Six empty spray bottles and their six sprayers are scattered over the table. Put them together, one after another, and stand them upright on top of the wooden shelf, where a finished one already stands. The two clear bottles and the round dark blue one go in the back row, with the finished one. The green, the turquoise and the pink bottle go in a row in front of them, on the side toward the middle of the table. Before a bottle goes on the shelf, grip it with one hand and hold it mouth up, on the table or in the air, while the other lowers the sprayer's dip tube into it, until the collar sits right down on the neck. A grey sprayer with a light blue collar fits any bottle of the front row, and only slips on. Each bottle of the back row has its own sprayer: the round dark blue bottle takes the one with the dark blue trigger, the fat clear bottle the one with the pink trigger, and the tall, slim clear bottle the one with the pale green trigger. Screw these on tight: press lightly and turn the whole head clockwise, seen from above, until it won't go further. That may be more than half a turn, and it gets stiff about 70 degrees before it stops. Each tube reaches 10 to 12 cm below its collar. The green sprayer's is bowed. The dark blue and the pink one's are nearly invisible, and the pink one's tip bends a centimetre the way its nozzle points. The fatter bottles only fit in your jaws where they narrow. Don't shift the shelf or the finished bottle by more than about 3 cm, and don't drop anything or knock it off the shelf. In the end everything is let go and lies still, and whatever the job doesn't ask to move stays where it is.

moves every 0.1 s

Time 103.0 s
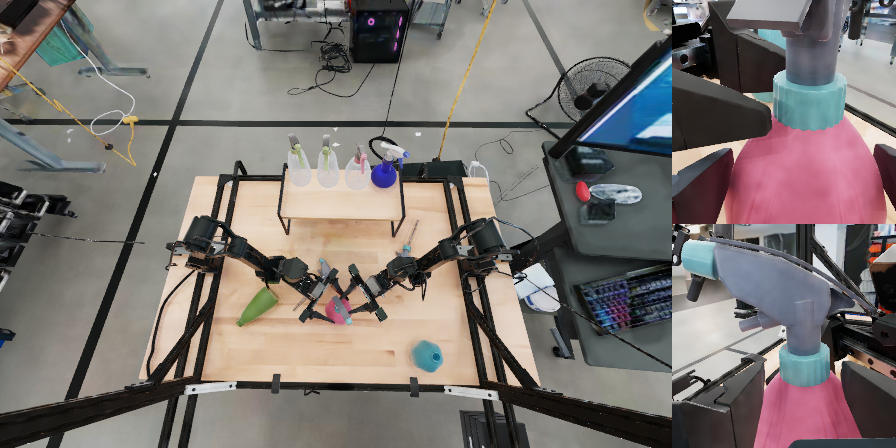C566 R502699271415504448448502585039 L501708268581518445445497417072

R526500518504502498500 L502494505500496500490
R530503520509505494508 L503483514499488502490
R530506522514507490508 L504473523498480503490
R532511523521508486505 L503463536496471503490
R534514523525508485500 L502457545496466503490
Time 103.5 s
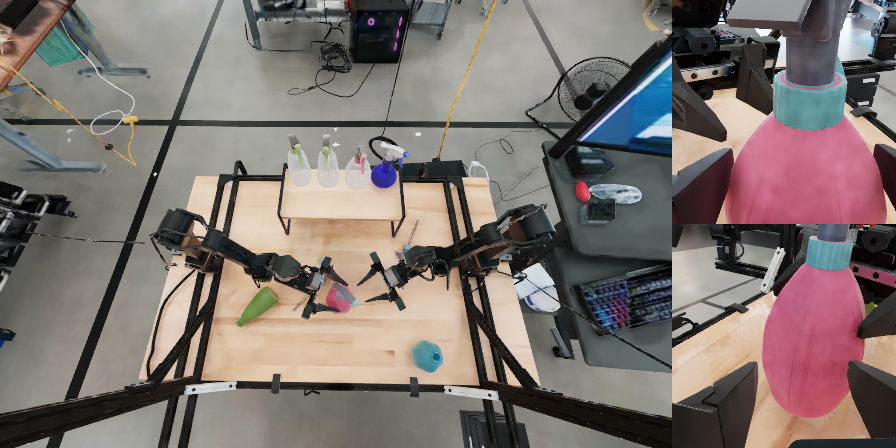C566 R517702282413528459455488588047 L503695278594520472473494404072

R535515523529506484500 L501455551496463502490
R535514522530503483500 L501456554496462501490
R535514523531500480500 L501459557496461500490
R535513525532498478500 L500462559497461500490
R536512529531496473500 L499469562499462501490
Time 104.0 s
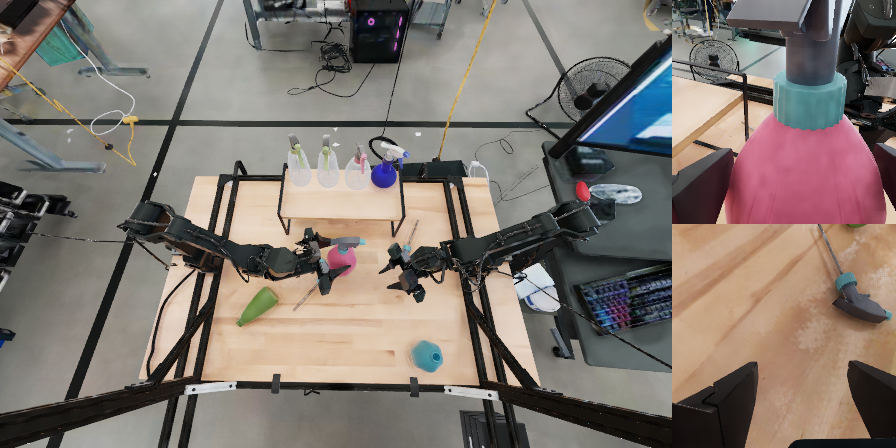C566 R536709294431571488446460574047 L504674306591520535538490408072

R536511531531495469500 L498472564501462501490
R534510534529494465500 L498481565502464502490
R533508535527493463500 L498487565503466502490
R530506537523494460500 L498495554503473502490
R529505537519495459500 L499499541502481502490
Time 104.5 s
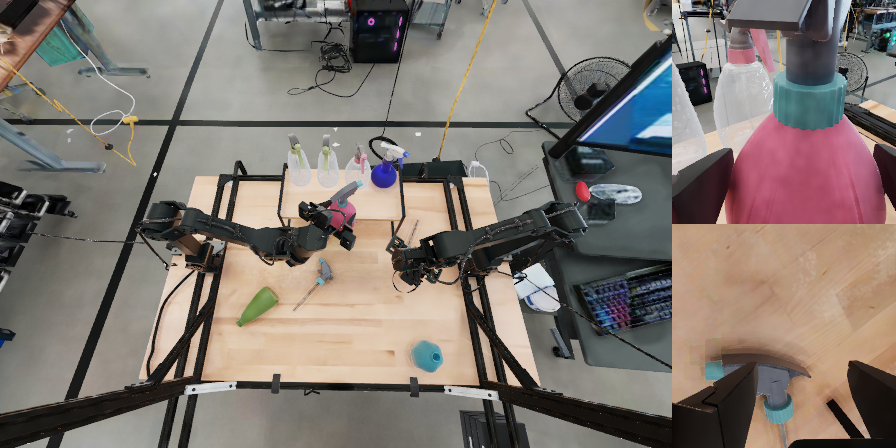C566 R552713311486596523416476549047 L503666336558519579581496441072

R523502532514497465500 L499501523501489502490
R517500525509498471500 L499500511501495501490
R509500514505498482500 L499500503
R505500508502499491500
R500499502
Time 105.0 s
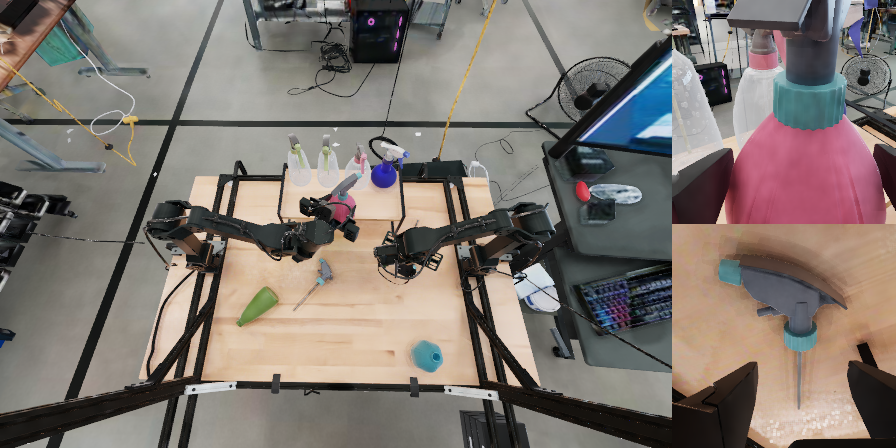C566 R558714320519592534411502545047 L503666340553519583584497446072

hold
hold
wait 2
R500503501 L500501504
R500507502 L500501506
R502516506 L500502513
